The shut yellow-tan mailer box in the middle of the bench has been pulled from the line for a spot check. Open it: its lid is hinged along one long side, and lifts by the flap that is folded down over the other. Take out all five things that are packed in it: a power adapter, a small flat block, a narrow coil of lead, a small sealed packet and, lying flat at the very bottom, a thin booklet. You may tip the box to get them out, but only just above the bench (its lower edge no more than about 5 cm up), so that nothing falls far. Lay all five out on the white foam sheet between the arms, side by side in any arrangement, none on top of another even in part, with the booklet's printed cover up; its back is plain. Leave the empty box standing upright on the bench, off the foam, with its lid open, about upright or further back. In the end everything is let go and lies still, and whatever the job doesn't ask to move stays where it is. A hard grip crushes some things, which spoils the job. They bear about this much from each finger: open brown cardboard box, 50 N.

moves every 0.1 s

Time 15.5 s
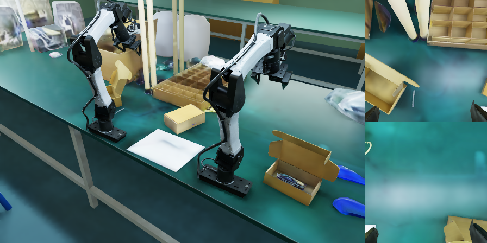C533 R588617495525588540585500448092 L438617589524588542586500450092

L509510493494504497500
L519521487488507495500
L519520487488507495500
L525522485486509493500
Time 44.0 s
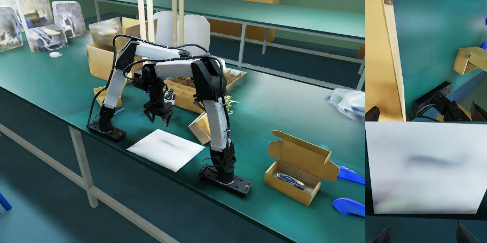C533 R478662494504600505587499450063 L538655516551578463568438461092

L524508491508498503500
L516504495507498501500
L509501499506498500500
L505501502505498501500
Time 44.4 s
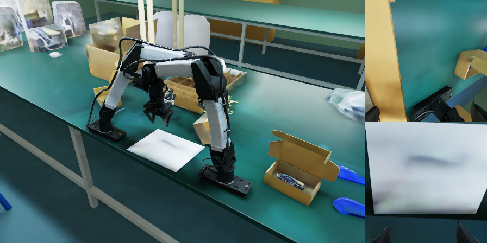C533 R478662494504600505587499450063 L542657514550580465569440460092

L504501502505498501500
L504501501505498500500
L504501501505498500500
L504501502504499500500
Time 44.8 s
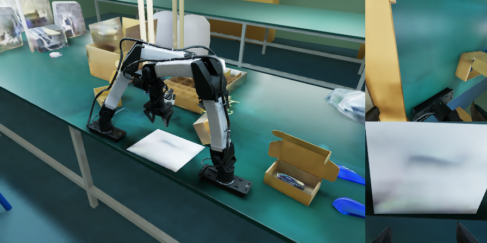C533 R478662494504600505587499450063 L543657513549581468570441459092

L503501502
L501500503
L500500502
hold
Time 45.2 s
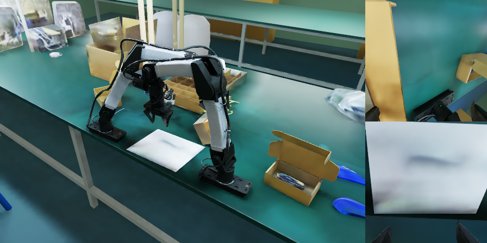C533 R478662494504600505587499450063 L543657513549581469570442459092

hold
R500500500500500500460 L495500504499500498500
R500500500500500500460 L490500507498501496500
R500500500500500500466 L481501509496501494500
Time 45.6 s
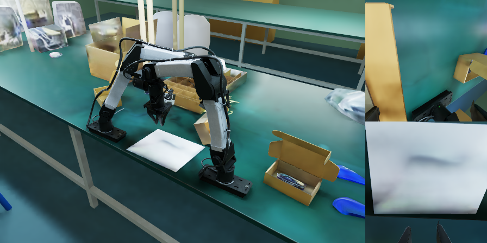C533 R478662494504600505587499450019 L544657514553579469567438459092

R500500500500500499483 L472502514495501494500
R500500500500500500494 L467505517493501494500
L466507518493502493500
L466510517493502492500
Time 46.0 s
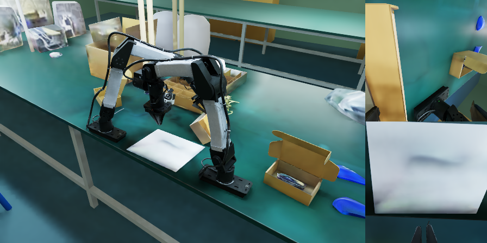C533 R477662494504600505587499450004 L536657519561570464560429464092

L466512516493502492500
R515500495501500501500 L469514514494502493500
R529499490502500503500 L473515510494502494500
R541499485503500505500 L476512505494504494500
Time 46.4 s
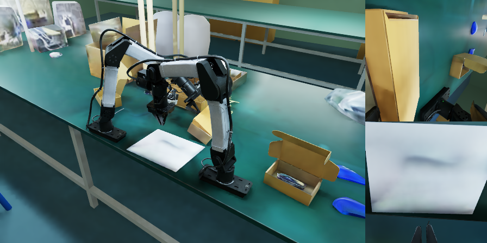C533 R482661493501600507587503450004 L529663526567565464556424468092

R531501491502500503500 L481502497494505495500
R530505490501499503500 L484492495494506492500
R534509488500499503500 L486487495493506489500
R543508485500499504500 L483490497493506489500
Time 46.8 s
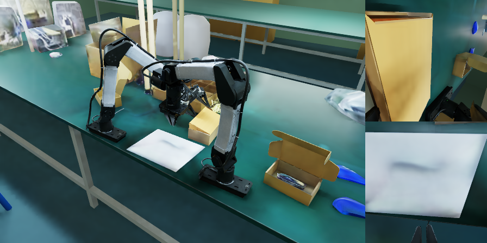C533 R493659490495599511586510449004 L525668528569561462554421471092

R529505490500498503500 L485489496494505492500
R528507492501497505500 L486489495494505492500
R533512492501497506500 L486489494494505490500
R542511490502498508500 L484493496493505491500
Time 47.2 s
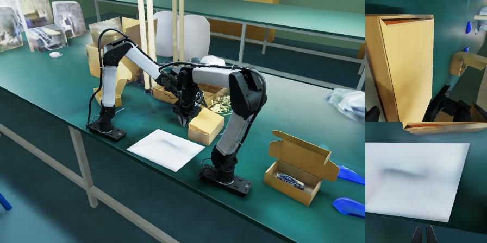C533 R505659488487598516584520449004 L523670529573556461548417472092

R541510493504497512500 L483495495493505493500
R539512496505495514500 L485494494493505493500
R531513496504493512500 L487493493493505493500
R528514498505490514500 L487493493494505494500
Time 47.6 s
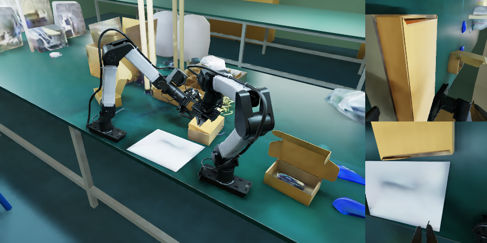C533 R521659489475593526577535447004 L521671531576551459544414474092

R528515501506490517500 L488494493494505496500
R518513500505489515500 L489494492494505497500
R515511502508487517500 L486491495495504497500
R519511505510488520500 L482490498495504497500
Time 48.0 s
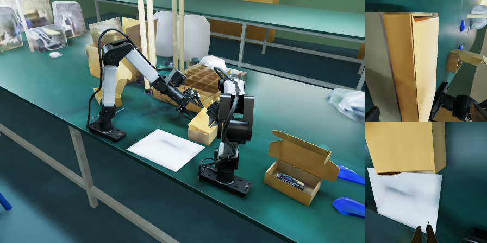C533 R533662491463587533571550450004 L519672531576550458543413475092

R514512504508489517500 L483489498496504497500
R511512505511487519500 L481482499496505495500
R515514506513489522500 L478479499496505493500
R520518509514491525500 L481481497497505494500
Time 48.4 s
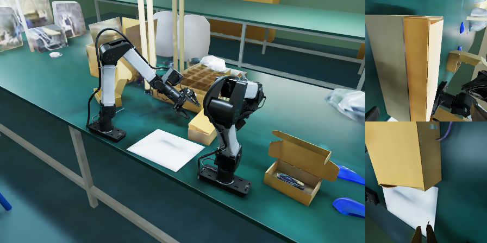C533 R543666494447576537562565456004 L515671534577549459543413478092

R519519511517492525500 L486484493497506494500
R508510509516493518500 L490486490497506495500
R507507511517494515500 L491487491497506495500
R509506513516496515500 L491487491498505495500
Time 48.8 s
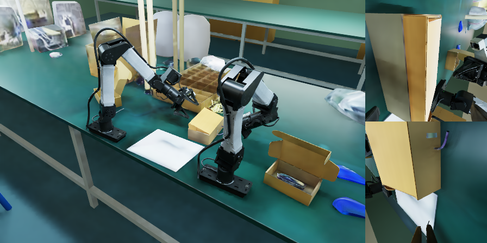C533 R548672496431560540550580465004 L514670534577548457542412478092

R512510514514498516500 L491488492498505496500
R508505511512499511500 L494489493498504496500
R507503510511500509500 L497493495498503497500
R507503510509501509500 L497497496
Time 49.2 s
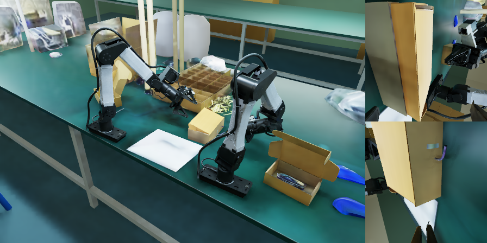C533 R551675498424549543541587473004 L513668532577544454539410478092

R508505509508502510500 L499499499
R506504507507502509500
R506504507507502508500
R506504507506502508500
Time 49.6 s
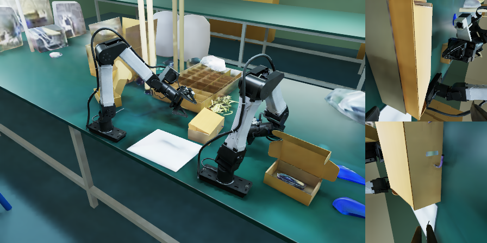C533 R553677499421543545536590477004 L512667532577544453538410478092

R506505507505502508500
R505504506505502507500
R503503504504502506500
R502501503503502505500
